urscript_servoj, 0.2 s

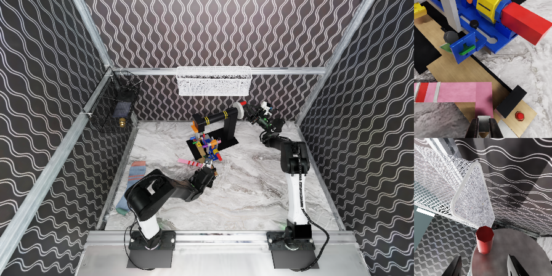R joints 2 145 102 73 -45 102, 621 -166 247, 60 72 35, 34 16 -93, 44. L joints -46 100 35 24 -22 -17, 323 65 39, 76 -23 -61, -30 -95 -2, 11. Camera -125 62 900, 63 0 -78, 0 -100 0
servoj([0.0332, 2.5353, 1.7787, 1.2671, -0.7768, 1.7802]) # right
rq_move(134) # right
servoj([-0.8002, 1.7473, 0.6142, 0.4125, -0.3895, -0.2975]) # left
rq_move(225) # left

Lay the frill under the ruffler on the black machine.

rq_move(135) # right
servoj([-0.7529, 1.6845, 0.5585, 0.4493, -0.2851, -0.1659]) # left
rq_move(245) # left
